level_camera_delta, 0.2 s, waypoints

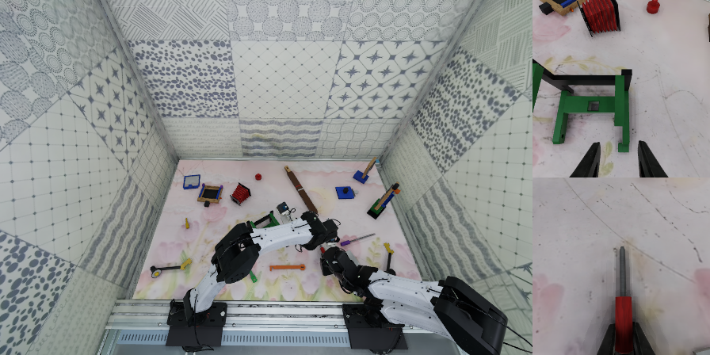R 243 891 300, -15 75 65, 97 0 23, 13. L 67 782 375, -38 70 60, 84 0 54, 34. Camera 906, 0 78 62, 100 0 0

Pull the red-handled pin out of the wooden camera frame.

R500500501500500500487 L499501499500499500499
